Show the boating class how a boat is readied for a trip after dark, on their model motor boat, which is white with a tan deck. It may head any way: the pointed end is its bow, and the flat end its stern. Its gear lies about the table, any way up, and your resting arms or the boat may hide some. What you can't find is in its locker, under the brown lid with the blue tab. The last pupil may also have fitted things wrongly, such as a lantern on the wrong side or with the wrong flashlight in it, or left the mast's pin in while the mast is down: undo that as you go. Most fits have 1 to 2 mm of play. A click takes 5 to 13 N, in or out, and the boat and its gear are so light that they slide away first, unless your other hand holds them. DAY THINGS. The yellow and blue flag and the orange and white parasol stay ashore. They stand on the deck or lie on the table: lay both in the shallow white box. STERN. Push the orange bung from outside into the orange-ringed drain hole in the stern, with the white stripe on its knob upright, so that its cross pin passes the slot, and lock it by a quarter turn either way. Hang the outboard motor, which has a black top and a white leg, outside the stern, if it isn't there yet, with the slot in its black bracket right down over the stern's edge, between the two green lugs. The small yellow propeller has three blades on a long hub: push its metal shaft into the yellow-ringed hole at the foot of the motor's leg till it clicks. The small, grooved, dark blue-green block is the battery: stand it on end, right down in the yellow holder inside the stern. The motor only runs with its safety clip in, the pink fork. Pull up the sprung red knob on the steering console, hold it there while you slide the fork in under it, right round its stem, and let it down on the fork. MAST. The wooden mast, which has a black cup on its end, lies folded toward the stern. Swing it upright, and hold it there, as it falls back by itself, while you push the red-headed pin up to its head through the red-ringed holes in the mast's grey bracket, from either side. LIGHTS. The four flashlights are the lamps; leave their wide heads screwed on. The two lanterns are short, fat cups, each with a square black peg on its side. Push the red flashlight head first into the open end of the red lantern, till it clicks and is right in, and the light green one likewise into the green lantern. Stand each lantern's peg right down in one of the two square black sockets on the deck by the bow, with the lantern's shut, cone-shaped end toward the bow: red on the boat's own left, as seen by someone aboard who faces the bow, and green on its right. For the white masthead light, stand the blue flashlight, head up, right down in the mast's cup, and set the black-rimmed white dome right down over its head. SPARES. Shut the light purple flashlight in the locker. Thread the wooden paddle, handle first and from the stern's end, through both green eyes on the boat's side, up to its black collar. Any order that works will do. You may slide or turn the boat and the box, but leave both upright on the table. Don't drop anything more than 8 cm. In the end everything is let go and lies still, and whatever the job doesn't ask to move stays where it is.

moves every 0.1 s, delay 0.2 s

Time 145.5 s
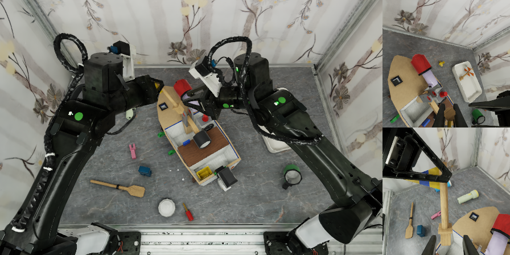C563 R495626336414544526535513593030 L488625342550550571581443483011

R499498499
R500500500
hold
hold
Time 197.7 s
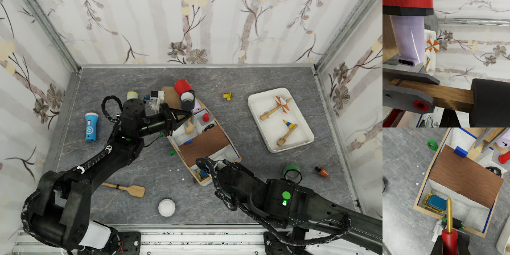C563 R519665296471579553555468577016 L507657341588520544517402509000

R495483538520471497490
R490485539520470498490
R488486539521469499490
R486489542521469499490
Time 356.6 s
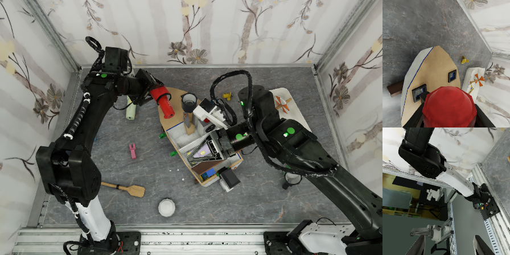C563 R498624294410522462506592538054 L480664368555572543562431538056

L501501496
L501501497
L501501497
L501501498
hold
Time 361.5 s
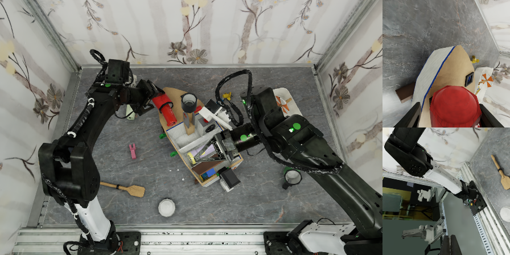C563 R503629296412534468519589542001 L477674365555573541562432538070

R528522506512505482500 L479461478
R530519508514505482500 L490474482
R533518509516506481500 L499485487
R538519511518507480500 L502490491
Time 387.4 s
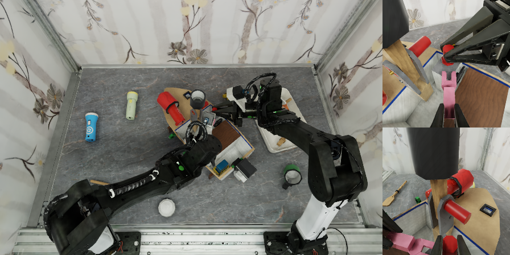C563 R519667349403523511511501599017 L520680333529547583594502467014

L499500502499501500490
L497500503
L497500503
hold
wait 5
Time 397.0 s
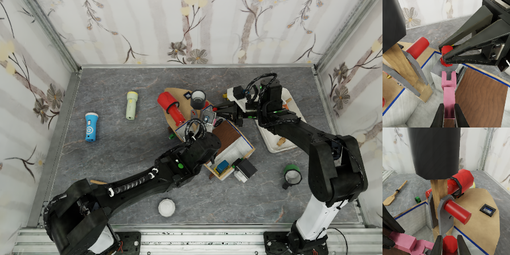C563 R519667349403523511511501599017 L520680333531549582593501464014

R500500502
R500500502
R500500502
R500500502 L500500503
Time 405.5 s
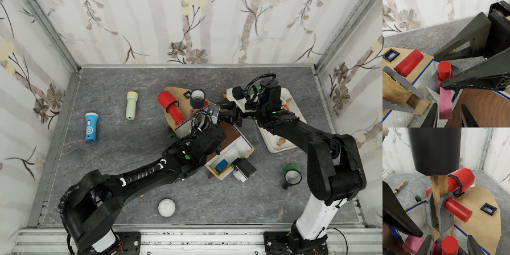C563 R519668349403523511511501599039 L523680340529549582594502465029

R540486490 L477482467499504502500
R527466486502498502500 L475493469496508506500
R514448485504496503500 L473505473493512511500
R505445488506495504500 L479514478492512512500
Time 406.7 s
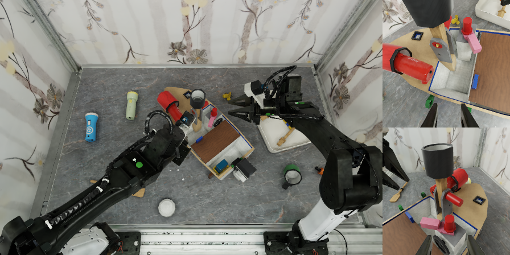C563 R531659347404526512514504599039 L493674322534566567577520440029

R500492498503499502500 L470526464485526517500
L470525464485526517500
R500502501 L469525464485526516500
R500503501 L469524464485526516500
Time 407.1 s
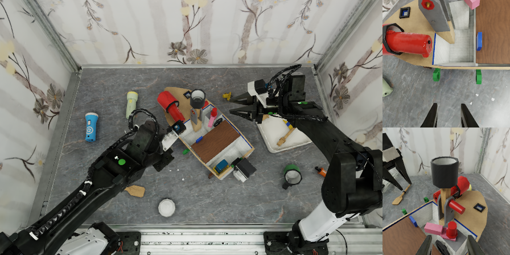C563 R532655346403523511512500599039 L482677317533577555562526426029

R500503501 L470522464486526515500
R500503501 L470521464486526514500
R500503501 L470521464486526514500
R500503500 L470522465485525514500
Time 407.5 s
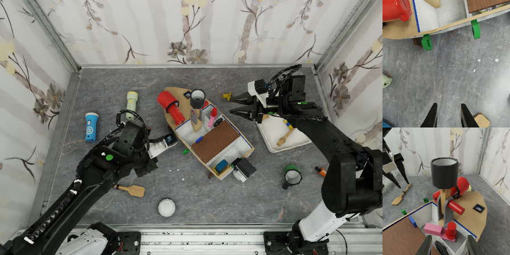C563 R532655346403522512512499599039 L468682310527588540542527413029

R500503501 L470524464485525514500
R500502501 L469525464485524514500
L467527463484524514500
L466527464484523515500
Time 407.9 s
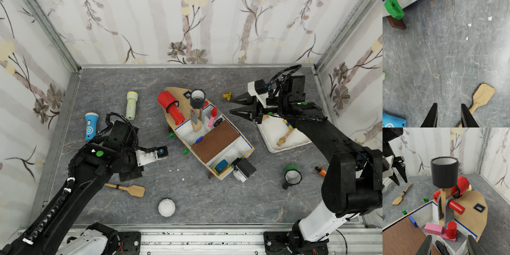C563 R532656346403522511512500599039 L456685304518594527520523405029

L477520471488518511500
L480520474488516510500
L481519476489514508500
L479520476489513508500
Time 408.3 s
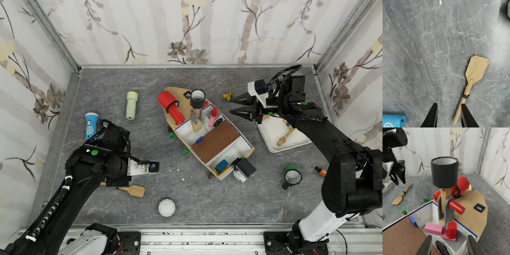C563 R532656346403522511512500599039 L445690298508598516499516401029

L485517478490510506500
L490516481491508505500
L494516483492506503500
L494517484492505502500
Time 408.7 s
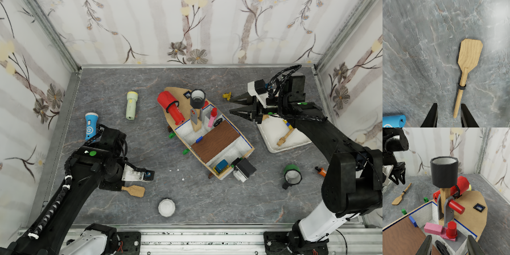C563 R532656346403522512512500599039 L439693296502599511488511401029

L496517485493504501500
L497516487494503501500
L497516487494503501500
L497515488494502501500
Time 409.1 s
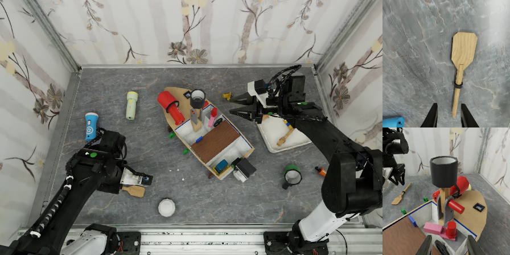C563 R532656346403523512512500599039 L436696295498600509483508402029

L498513488494502500500
L500511489494501500500
L501510488494500499500
L501509488494500499500
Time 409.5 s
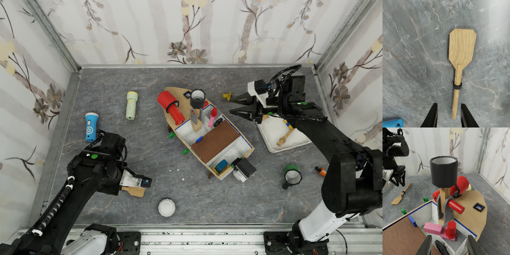C563 R532656346403523512512500599039 L435698294497600509480508402029

L501509487493500499500
L502509487493500499500
L502509487493500499500
L502507488494500498500
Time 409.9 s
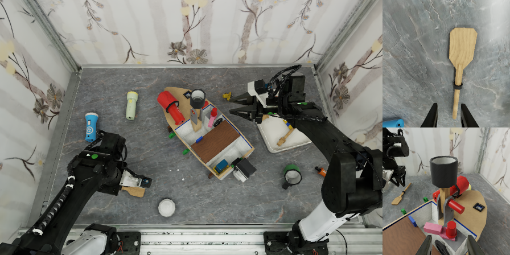C563 R532656346403523512512500599039 L435698295496600509480508402029

L502504491496500498500
L503501494497500498500
L503500496
L502500498
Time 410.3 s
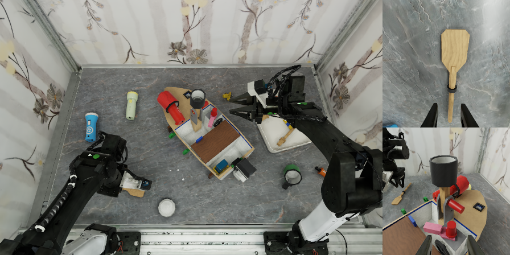C563 R532656346403523512512500599039 L435700292496600505480504402029

hold
hold
hold
hold
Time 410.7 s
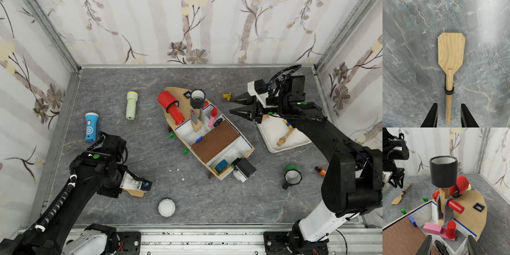C563 R532656346403523512512500599039 L435700291497600503480502402029

L500510501
L499518500500500499500
L499524501
L500521504501500498500
L501517508503501498500
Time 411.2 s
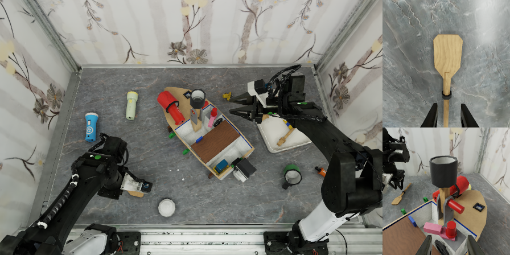C563 R532656346403523512512500599039 L435703290498600500480500402029

L501513508504501498500
L501511507504501499500
L501510506503501499500
L500510506
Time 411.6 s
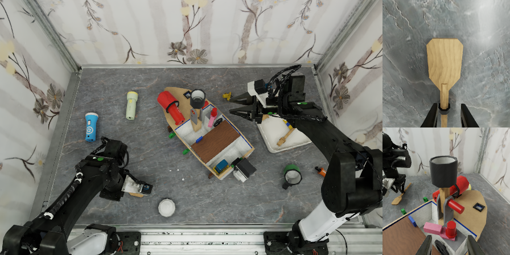C563 R532656346403523512512500599039 L435709290499600500480499402029

L500510506
L500509505
L500506505
L500504504
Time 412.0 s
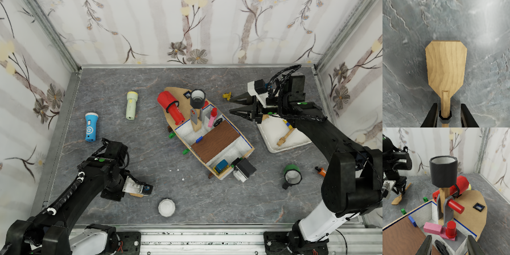C563 R532656346403523512512500599039 L435712290499600500480500402029

L500502504
L500502503
L500502502
L500502502
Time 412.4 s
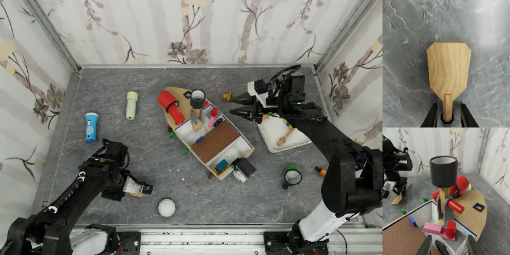C563 R532656346403523512512500599039 L435713291499600501479501402029

L500501502
hold
hold
hold
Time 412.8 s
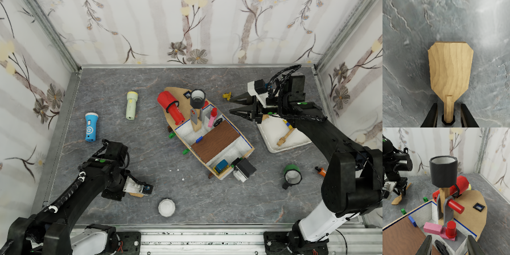C563 R532656346403523512512500599039 L435713291500600502479502402029

hold
hold
L500500500500499500470
L500500500500500500470
L500500500500500500488
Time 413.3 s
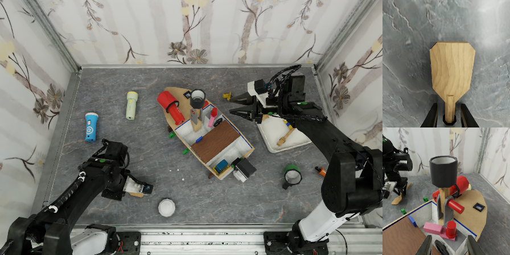C563 R532656346403523512512500599039 L435713291500600502479502402020

L500500500500500500489
L500500500500500500489
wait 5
L501486498
L503472497501501499490
L510463491506504496490
L517459487511507494490
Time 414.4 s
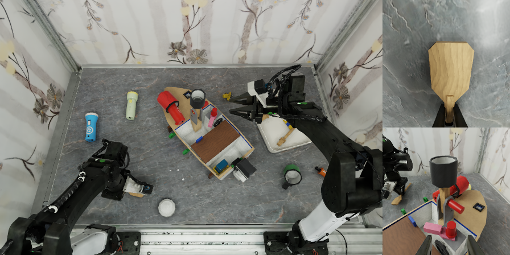C563 R532656346403523512512500599039 L435712291500600501479501402011

L526467477513510491490
L532475473512512490490
L523488477506508492490
L526490481507506492490
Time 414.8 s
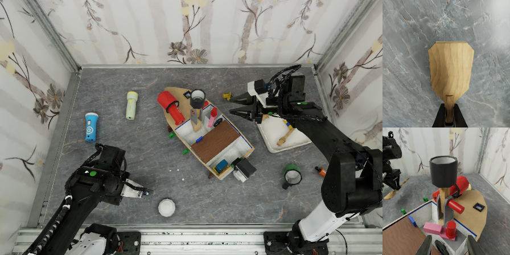C563 R532656346403523512512500599039 L440701289507598517471518406011

L530489485509506491490
L527491488509505492490
L529488493512503491490
L532489496513502491490
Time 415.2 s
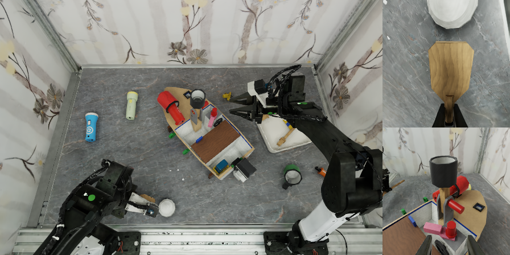C563 R532656346403523512512500599039 L450698283519595524460529413011

L530490498512502492490
L532487505515500490490
L535486510516499488490
L536486510516500489490
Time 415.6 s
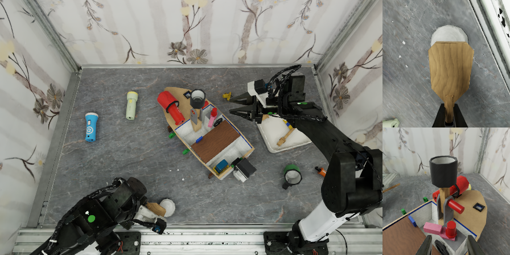C563 R532656346403523512512500599039 L460696279529591529453540421011

L541484513517500487490
L545483516518500486490
L546485516517501486490
L550483516518502485490
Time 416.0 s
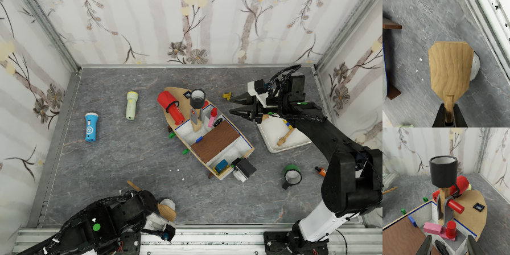C563 R532656346403523512512500599039 L470695279538585536451551430011

L552481518518502483490
L556479518518503482490
L558478519518503482490
L560476519518504482490
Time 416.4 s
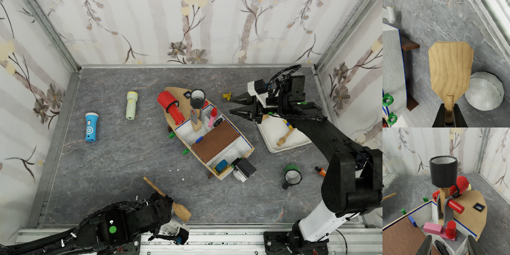C563 R532656346403523512512500599039 L483696281546578541449562440011

L560475519519505481490
L546475516515504483490
L544473516515503483490
L542473516514503484490
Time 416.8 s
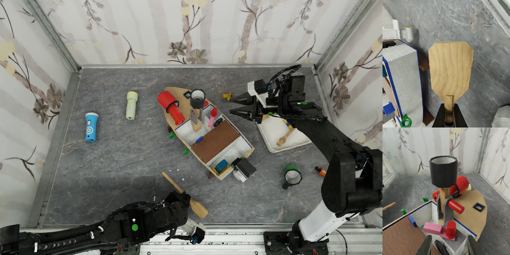C563 R532656346403523512512500599039 L497697285554570546450571450011

L541477516513503486490
L538476515512503486490
L534472514511502485490
L528471511509501486490
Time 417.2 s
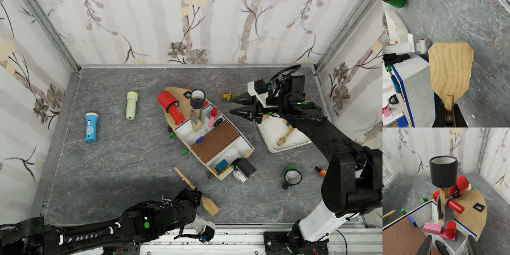C563 R532656346403523512512500599039 L507698288560564548452577459011

L523471512508500487490
L519473515507500488490
L517475517507499489490
L516476516507500490490
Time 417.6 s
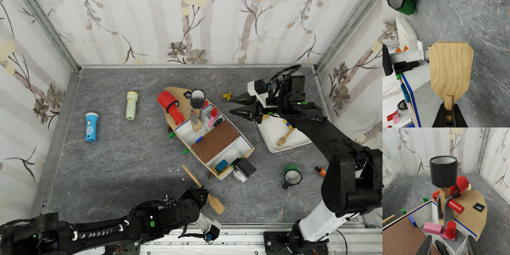C563 R532656346403523512512500599039 L512697290564558549454581464011

L516477513506501490490
L516477513506501490490
L515478511505501490490
L514478508505501491490
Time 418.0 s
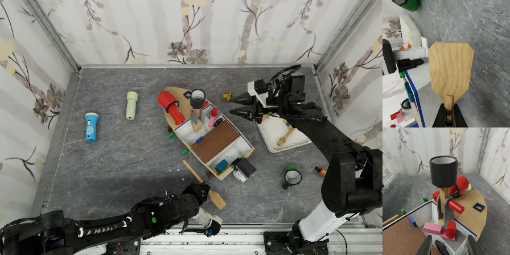C563 R532656346403523512512500599039 L513696294565556551455583466011

L513478506504500491490
L512479505504500491490
L511480505503499492490
L511480505503499492490
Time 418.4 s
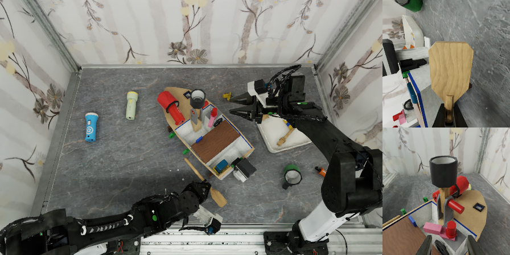C563 R532656346403523512512500599039 L514696295567554551456584468011

L510482505503499493490
L508485504502499494490
L504490503502499496490
L501496502
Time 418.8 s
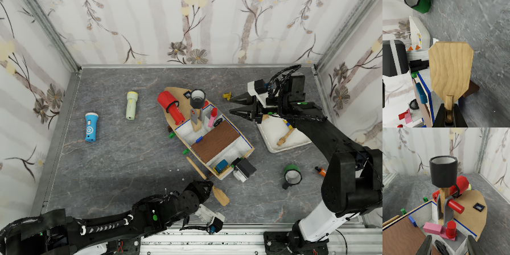C563 R532656346403523512512500599039 L516692296569550552460586469011

hold
hold
hold
hold
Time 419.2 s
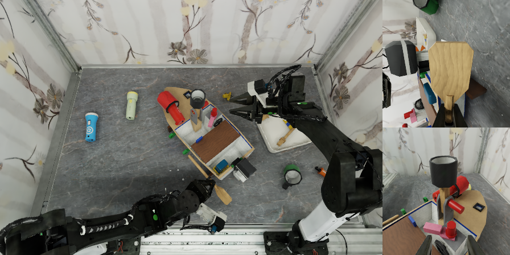C563 R532656346403523512512500599039 L518690297571548552463588470011

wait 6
L498501503499499501490
L496501506499498501490
L496501507
L497501506500498500490
L498500504
L499500504500499500490
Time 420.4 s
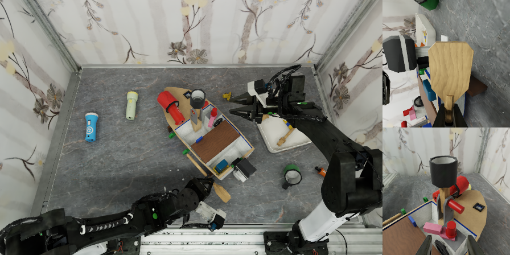C563 R532656346403523512512500599039 L516690298569548554463588470011

L498501505499498500490
L498501505
L498500505
L499500505500498500490
